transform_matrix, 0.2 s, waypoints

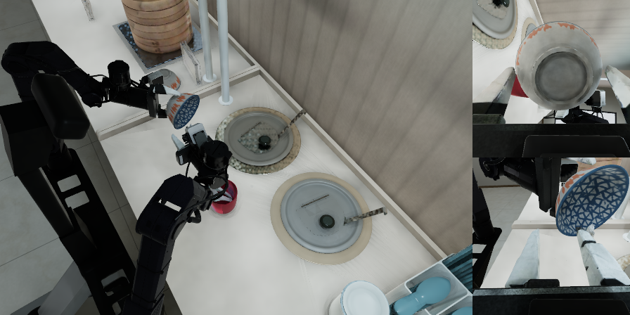R 327 6 205, 2 100 -1, 100 -2 -7, 40. L 367 100 211, 71 -69 -16, 6 -17 98, 101. Camera 113 -559 920, 33 47 -82, 81 -59 -1
right matrix: 0.066 0.998 0.017 0.327 0.014 -0.018 1.000 0.006 0.998 -0.066 -0.015 0.205; gripper: 0.040
left matrix: 0.703 0.058 0.709 0.367 0.707 -0.165 -0.687 0.100 0.077 0.984 -0.158 0.211; gripper: 0.101

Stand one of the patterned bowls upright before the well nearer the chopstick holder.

right matrix: 0.066 0.998 0.018 0.327 0.013 -0.019 1.000 0.024 0.998 -0.065 -0.014 0.206
left matrix: 0.701 0.059 0.710 0.367 0.709 -0.166 -0.686 0.100 0.077 0.984 -0.158 0.211; gripper: 0.085
